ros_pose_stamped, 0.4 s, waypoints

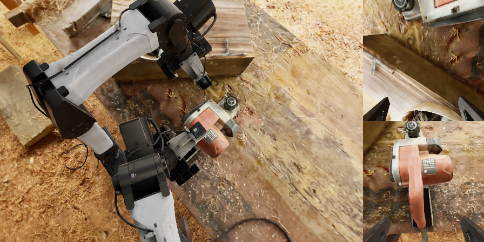R 198 54 205, 57 0 -82, -2 -100 -1, 93. L 369 242 234, 34 2 -94, -94 12 -33, 94. Camera 130 -3 748, 20 22 -95, 78 -63 2
right_pose: {position: {x: 0.1975, y: 0.0544, z: 0.2053}, orientation: {x: -0.954, y: 0.010, z: -0.299, w: 0.004}}
right_gripper: {position: 0.0934}
left_pose: {position: {x: 0.3685, y: 0.2421, z: 0.2345}, orientation: {x: -0.656, y: 0.735, z: -0.107, w: 0.133}}
left_gripper: {position: 0.0940}

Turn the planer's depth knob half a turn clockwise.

right_pose: {position: {x: 0.1994, y: 0.0467, z: 0.2186}, orientation: {x: -0.948, y: 0.011, z: -0.317, w: 0.005}}
right_gripper: {position: 0.0943}
left_pose: {position: {x: 0.3684, y: 0.2422, z: 0.2345}, orientation: {x: -0.656, y: 0.735, z: -0.107, w: 0.133}}
left_gripper: {position: 0.0946}
